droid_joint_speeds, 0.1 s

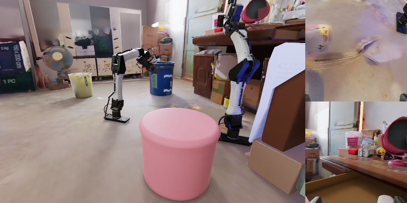R joints 30 92 147 -33 27 -13, 318 -301 711, 94 2 35, 1 -100 5, 75. L joints -16 97 110 -79 51 44, 304 178 333, 3 -82 -58, -95 -20 23, 93. Camera -900 -239 512, 88 34 -32, 36 -93 0

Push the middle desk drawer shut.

[1.15, -0.40, -0.54, -0.29, 0.89, 0.02, 0.65, 0.00, 0.00, 0.00, 0.00, 0.00, 0.00, 0.01]
